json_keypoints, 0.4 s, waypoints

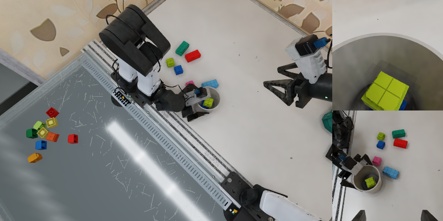R 233 -69 288, 2 75 -66, 100 -3 -1, 57. L 148 41 41, 74 -55 -39, -59 -81 0, 88. Camera -119 -24 714, 20 21 -96, 71 -71 -1
{"right": {"points": [231.5, -159.2, 367.6, 194.9, -68.0, 288.6, 272.1, -70.3, 288.0]}, "left": {"points": [58.8, 106.9, 87.2, 115.8, -2.3, 41.0, 179.9, 84.8, 40.5]}}

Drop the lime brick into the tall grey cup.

{"right": {"points": [231.5, -159.1, 367.7, 194.5, -67.9, 288.7, 272.6, -70.3, 288.0]}, "left": {"points": [58.2, 111.7, 83.4, 130.4, 22.0, 35.7, 168.7, 77.3, 37.3]}}
